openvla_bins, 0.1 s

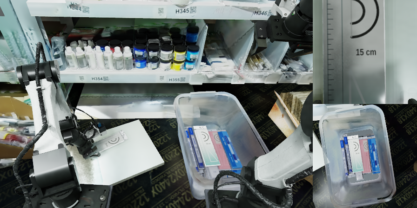R 299 -133 521, -2 35 94, 100 7 -1, 94. L -286 204 940, 38 50 77, 53 57 -63, 85. Camera 844, 3 -73 -68

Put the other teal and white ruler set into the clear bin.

128 128 128 128 128 128 255 130 128 130 128 128 128 233
